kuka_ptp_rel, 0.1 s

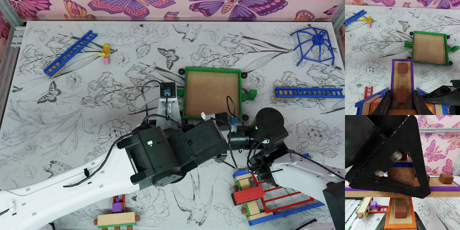R joints 25 88 28 60 -67 -1, 229 -25 210, -3 100 0, 100 3 0, 31. L joints -66 96 92 -66 -40 -60, 252 12 247, 69 3 -72, 4 -100 0, 31. Camera 3 2 866, 40 0 -92, 0 -100 0

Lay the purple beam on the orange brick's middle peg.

R: PTP_REL {A1 -0.01, A2 -0.03, A3 0.07, A4 0.07, A5 -0.05, A6 0.02}
R: GRIP(0.0)
L: PTP_REL {A1 -0.10, A2 0.34, A3 -0.75, A4 -0.48, A5 0.98, A6 -0.03}
L: GRIP(0.0)
